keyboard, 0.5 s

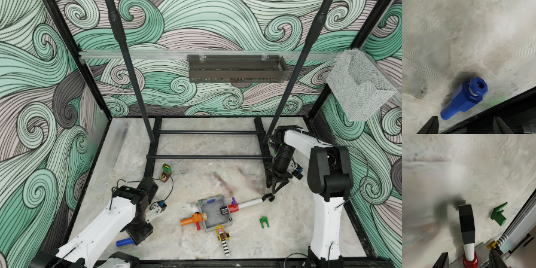R 300 780 348, -24 78 -57, 20 -54 -82, 36. L -223 779 173, -18 97 -13, 70 4 -71, 51. Camera 844, 1 78 63, 100 -1 0

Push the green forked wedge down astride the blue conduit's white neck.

L> a6 f1 s2 i2 q20 l1 x5
